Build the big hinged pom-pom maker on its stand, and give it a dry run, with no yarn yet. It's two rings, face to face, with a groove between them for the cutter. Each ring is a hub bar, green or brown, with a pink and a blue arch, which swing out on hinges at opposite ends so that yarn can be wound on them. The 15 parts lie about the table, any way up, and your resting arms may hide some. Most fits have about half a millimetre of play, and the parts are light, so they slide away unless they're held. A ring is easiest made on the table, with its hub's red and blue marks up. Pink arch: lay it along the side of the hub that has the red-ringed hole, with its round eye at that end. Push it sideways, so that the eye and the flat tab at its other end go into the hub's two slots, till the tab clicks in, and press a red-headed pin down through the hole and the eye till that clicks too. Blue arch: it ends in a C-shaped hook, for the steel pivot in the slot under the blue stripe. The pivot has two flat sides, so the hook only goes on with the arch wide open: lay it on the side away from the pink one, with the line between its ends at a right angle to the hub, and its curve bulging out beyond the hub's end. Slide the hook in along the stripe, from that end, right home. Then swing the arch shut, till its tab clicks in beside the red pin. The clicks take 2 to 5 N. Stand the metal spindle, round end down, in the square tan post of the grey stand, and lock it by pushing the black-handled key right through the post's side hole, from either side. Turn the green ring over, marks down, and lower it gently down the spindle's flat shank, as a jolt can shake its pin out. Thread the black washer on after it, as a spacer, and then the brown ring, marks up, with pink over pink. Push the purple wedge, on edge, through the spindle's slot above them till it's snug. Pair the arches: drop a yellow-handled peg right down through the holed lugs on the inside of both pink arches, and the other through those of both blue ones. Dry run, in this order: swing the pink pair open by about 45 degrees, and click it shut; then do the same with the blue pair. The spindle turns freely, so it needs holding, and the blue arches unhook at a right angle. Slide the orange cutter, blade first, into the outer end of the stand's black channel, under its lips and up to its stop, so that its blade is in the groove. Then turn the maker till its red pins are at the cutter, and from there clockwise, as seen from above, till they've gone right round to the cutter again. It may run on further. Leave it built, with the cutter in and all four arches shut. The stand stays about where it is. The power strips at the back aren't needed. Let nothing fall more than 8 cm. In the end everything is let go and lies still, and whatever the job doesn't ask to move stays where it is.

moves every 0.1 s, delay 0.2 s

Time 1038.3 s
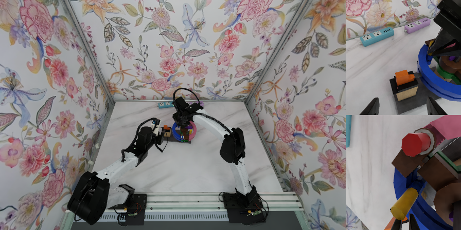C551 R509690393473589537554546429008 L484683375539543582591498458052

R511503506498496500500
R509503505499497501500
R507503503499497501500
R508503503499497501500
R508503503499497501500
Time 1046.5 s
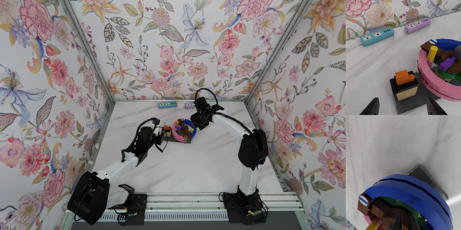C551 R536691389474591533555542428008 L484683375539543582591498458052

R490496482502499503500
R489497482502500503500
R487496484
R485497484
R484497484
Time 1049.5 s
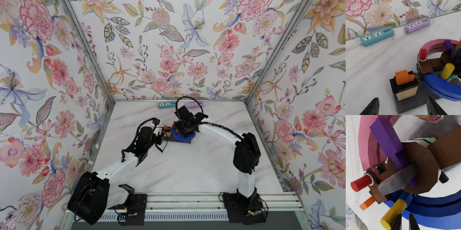C551 R512691378471588537554547430008 L484683375539543582591498458052

R492508496
R492508496
R494507497
R497504498
hold
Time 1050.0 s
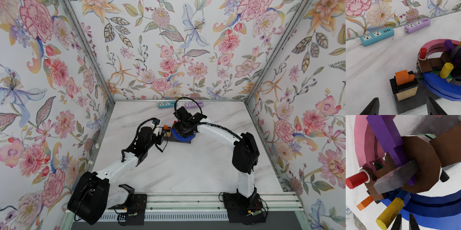C551 R511692377472589536555546430008 L484683375539543582591498458052

hold
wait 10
R499493500
R500487499
R501474499
R503466497
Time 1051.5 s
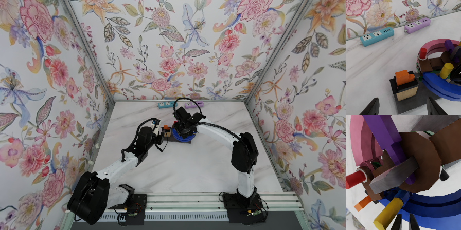C551 R510693377472589535555545429008 L484683375539543582591498458052

R505460496
R507461494
R509472493498495496500
R510483494499491495500
R512497497502484493500
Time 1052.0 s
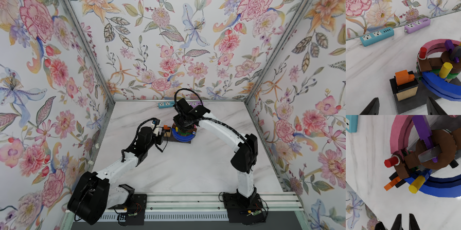C551 R509675378469587539553550431008 L484683375539543582591498458052

R510504500504478493500
R510504503507475494500
R509501506509473495500
R507494507512471497500
R505486507514470499500
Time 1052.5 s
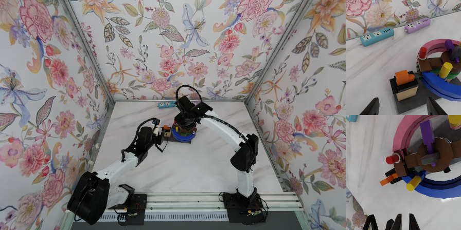C551 R511674377469589535567546442008 L484683375539543582591498458052

R505483507515470500500
R505482507515470501500
R504484507514470500500
R504485506514470500500
R504486506514469500540
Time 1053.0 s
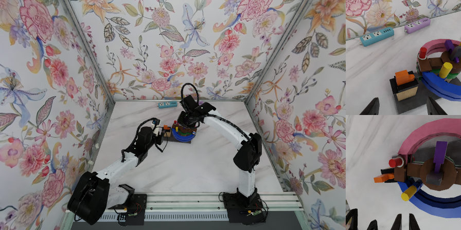C551 R514677380464587532584546470008 L484683375539543582591498458052

R504487505514469500540
R505487505515469500540
R504488504515469500530
R504489504514469500521
R503489504514469500506
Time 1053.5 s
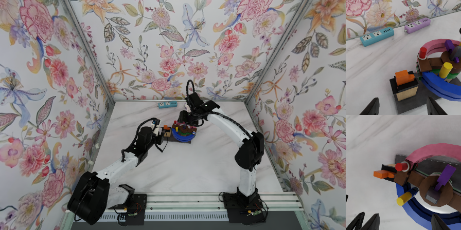C551 R516676383456585529589544508064 L484683375539543582591498458052

R503490505514469500500
R502491505514469499500
R502492505513469499500
R503496505512469498500
R504499504511469498500
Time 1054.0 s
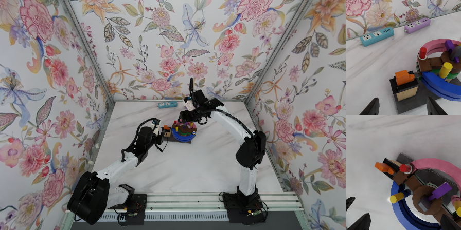C551 R518675385450583525584539539077 L484683375539543582591498458052

R504500503510469498500
R504500502510469498500
R504499501510469498500
R505499500510469498500
R505499500509469499500
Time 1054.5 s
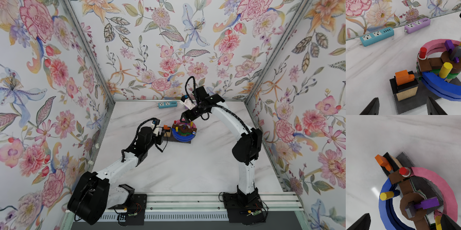C551 R520674389447583518565526572077 L484683375539543582591498458052

R505503499508472499500
R504507498506474499500
R503514495503481500500
R501516495502487502500
R501514495500492503500
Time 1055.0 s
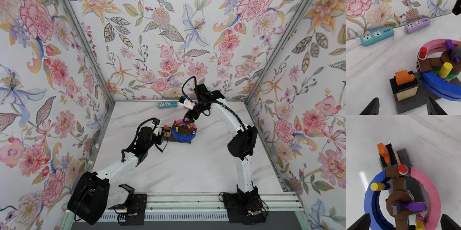C551 R522676392446584511541514590077 L484683375539543582591498458052

R500511497501494504500
R499500500503496505500
R499499500503497505500
R499497499503498506500
R499494499503498506500
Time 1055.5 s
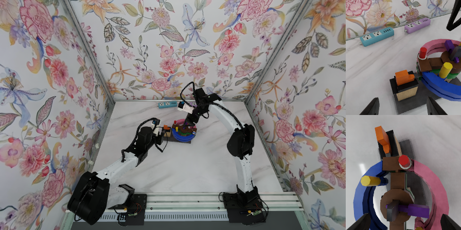C551 R523685391448585505534515593077 L484683375539543582591498458052

R499492499503498506500
R499489500504498506500
R499489499503498506500
R500487497503498506500
R500484497503498506500
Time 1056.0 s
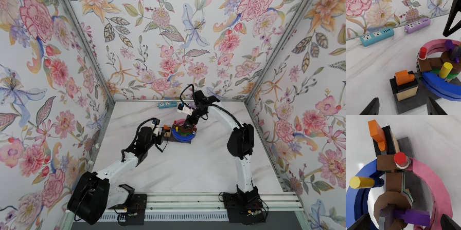C551 R522689391448585505534515593077 L484683375539543582591498458052

R500484497503498506500
R500482497503498506500
R500482496503498506500
R501482496502498505500
R501482496502498505500
